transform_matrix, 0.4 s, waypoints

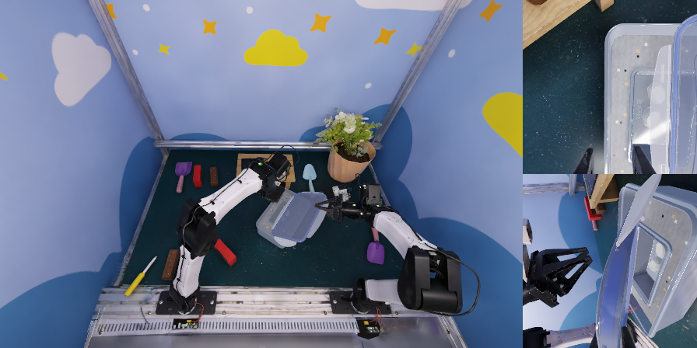R 296 -174 170, 32 88 -35, -20 -30 -93, 9. L 354 1 155, 28 -19 -94, -56 -83 0, 26. Camera -121 65 880, 63 -2 -78, -1 -100 2
right matrix: 0.927 -0.202 0.316 0.296 -0.366 -0.302 0.880 -0.174 -0.083 -0.932 -0.354 0.170; gripper: 0.009
left matrix: 0.779 -0.563 0.276 0.354 -0.529 -0.827 -0.190 0.001 0.336 0.002 -0.942 0.155; gripper: 0.026

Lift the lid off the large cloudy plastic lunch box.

right matrix: 0.931 -0.188 0.314 0.296 -0.358 -0.293 0.886 -0.172 -0.075 -0.937 -0.341 0.175; gripper: 0.001
left matrix: 0.779 -0.563 0.276 0.354 -0.530 -0.826 -0.190 0.002 0.335 0.002 -0.942 0.155
